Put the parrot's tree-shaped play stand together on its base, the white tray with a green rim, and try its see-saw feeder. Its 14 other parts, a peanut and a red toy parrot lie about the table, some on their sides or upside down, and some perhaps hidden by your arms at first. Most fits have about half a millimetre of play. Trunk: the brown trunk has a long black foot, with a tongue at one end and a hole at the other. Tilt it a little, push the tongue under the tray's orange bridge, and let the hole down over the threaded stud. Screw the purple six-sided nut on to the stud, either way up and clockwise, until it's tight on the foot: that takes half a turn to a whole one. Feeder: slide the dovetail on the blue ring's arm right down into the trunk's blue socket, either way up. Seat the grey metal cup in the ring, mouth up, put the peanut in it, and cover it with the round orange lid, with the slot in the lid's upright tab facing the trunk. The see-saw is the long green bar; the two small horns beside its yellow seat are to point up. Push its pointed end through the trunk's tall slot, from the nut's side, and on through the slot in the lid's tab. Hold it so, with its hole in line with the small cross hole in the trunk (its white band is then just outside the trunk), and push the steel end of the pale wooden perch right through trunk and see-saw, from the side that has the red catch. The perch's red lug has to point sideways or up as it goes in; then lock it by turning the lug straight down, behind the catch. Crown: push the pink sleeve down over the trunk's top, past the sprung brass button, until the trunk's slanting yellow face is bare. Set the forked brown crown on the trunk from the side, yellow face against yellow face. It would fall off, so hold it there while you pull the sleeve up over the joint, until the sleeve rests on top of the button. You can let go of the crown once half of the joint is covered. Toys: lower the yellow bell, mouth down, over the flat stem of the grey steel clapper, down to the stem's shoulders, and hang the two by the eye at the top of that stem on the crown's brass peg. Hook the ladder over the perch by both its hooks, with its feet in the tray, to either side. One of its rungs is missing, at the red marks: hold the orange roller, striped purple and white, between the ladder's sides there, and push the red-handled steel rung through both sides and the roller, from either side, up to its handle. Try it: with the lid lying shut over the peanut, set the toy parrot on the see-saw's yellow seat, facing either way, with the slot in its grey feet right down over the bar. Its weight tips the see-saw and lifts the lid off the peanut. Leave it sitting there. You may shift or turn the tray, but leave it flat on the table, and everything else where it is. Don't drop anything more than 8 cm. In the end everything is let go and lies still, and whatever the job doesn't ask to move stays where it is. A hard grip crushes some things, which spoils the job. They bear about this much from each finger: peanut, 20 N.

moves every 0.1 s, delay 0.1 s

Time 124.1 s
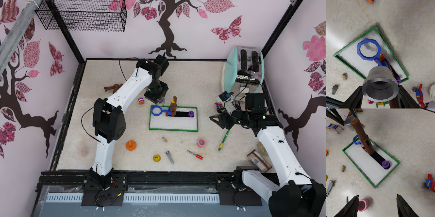C560 R556686351442568545570514570056 L495696375517598503556487582051

R512501498503492487500 L485532489486496515490
R510501498503493489500 L485531488486497514490
R507500498502495492500 L485528485487497513490
R504498498501497495500 L485524483488497511490
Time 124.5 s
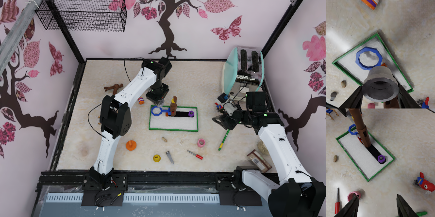C560 R560687351447573544566503575056 L494703378509600500556495582051

R502496499 L486520482489497510490
R501495500 L487521483489497509490
R500495500 L487523483488497509490
R500495500 L487525483488497509490
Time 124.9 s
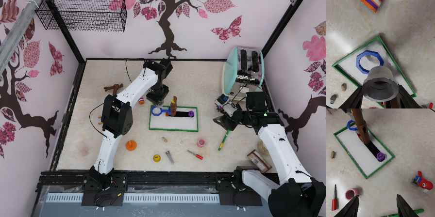C560 R560688350449574544565500576056 L494705378506600499556498583051

R500496500 L487523483488497509490
R500498499 L488519483489497508490
L488516483490497507490
L488514483490497507490
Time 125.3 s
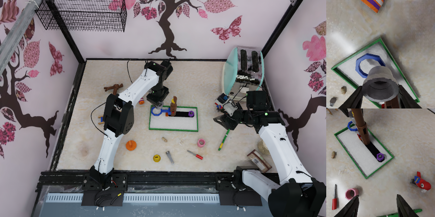C560 R560686351449574543565500576056 L493708378504600497556500583051

L488513483490497507490
L488513483490497507490
L488513483490497507490
L489512484491498507490
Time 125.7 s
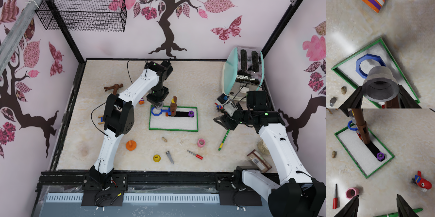C560 R561687350449575543565500576056 L493709377504600495556502583051

L491509486493498505490
L493504489495499504490
L496501493497500502490
L498499497
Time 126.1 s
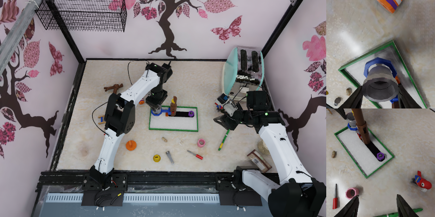C560 R561687350449575543565500576056 L491712374499599489554510584051

hold
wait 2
L500501501
L500502501
L500503501
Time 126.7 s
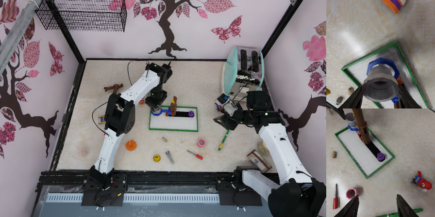C560 R560686350449575543565500576056 L490712373498599488554511584051

L501503502501500498490
L502503504503500497490
L503502506504500496490
L504502506506500496490
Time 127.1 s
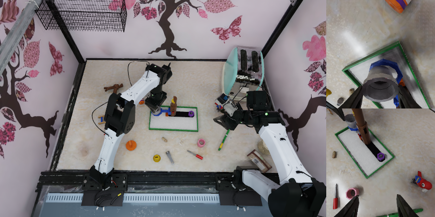C560 R560686350449574543565500576056 L490713373498599487554512583051

L504503505506500495490
L503504505507500494490
L503505505508500494490
L504507505508500494490
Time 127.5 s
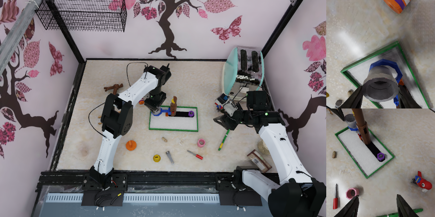C560 R560686350449574543565500576056 L489713372500600492554507584051

L504510505508500494490
L504513505505500495490
L504516506503500496490
L505517506
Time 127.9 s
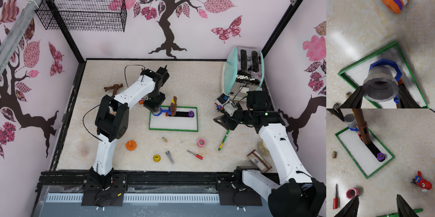C560 R560686350449574543565500576056 L489712372504600498554499584051

L504520505
L504523504
L504523505
L504522505
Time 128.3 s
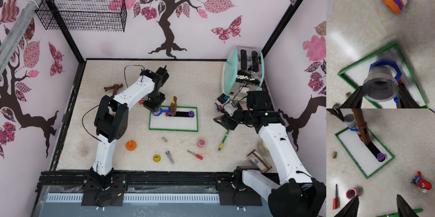C560 R560686350449574543565500576056 L489713372505600499554498584051

L500500500500500500490
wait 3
L501498501
L501495501
L502493503498500501490
L503493504495500503490
L505493507493500503490
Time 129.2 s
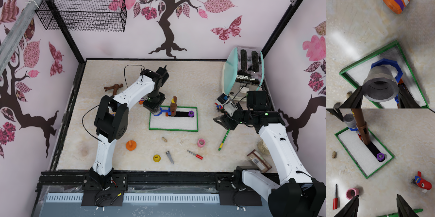C560 R560686350449574543565500576056 L489712372504600497554500584051

L503494505492500504490
L500498500493500503490
L498501497495500502490
L498502495497500501490
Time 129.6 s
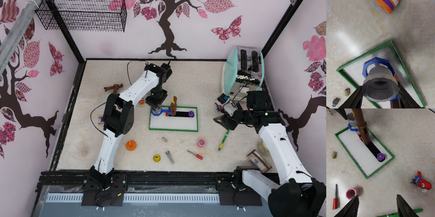C560 R560686350449574543565500576056 L491711374500600491554507584051

L500501499
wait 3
L501502501
L501504501
L501505501
L501505501
